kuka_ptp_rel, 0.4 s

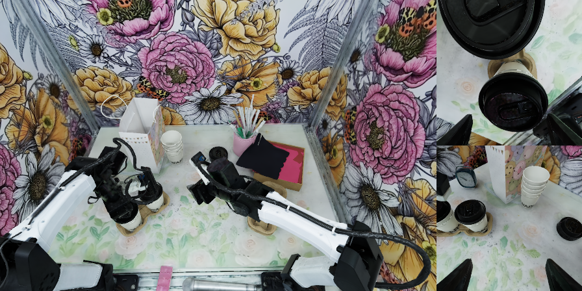R joints 49 74 59 -19 4 2, 269 -4 239, 58 59 -56, 71 -71 0, 83. L joints -10 77 66 -77 0 45, 222 265 158, 5 -2 -100, -82 -57 -3, 83. Camera -135 -59 896, 64 -1 -77, -2 -100 0

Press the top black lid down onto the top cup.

R: GRIP(83.9)
L: PTP_REL {A1 -0.02, A2 0.05, A3 -0.12, A4 0.16, A5 0.01, A6 -0.02}
L: GRIP(81.8)
